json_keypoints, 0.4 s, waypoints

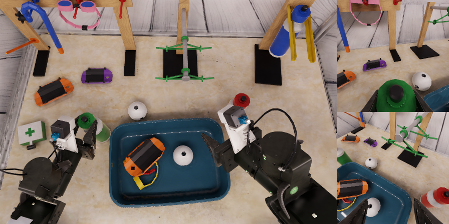R 298 -118 231, 68 51 -53, 58 -81 -3, 68. L 332 227 157, 95 -23 -21, -23 -97 0, 47. Camera 154 -4 754, 34 1 -94, 2 -100 0
{"right": {"points": [216.5, -178.6, 294.9, 272.8, -82.2, 232.6, 323.9, -153.8, 230.2]}, "left": {"points": [217.9, 254.3, 181.8, 324.3, 194.3, 157.2, 339.9, 259.3, 157.1]}}

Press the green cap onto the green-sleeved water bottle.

{"right": {"points": [215.8, -177.4, 295.1, 273.4, -81.4, 233.2, 324.0, -154.3, 230.9]}, "left": {"points": [218.1, 255.2, 176.0, 326.3, 204.0, 149.1, 337.8, 253.6, 149.2]}}
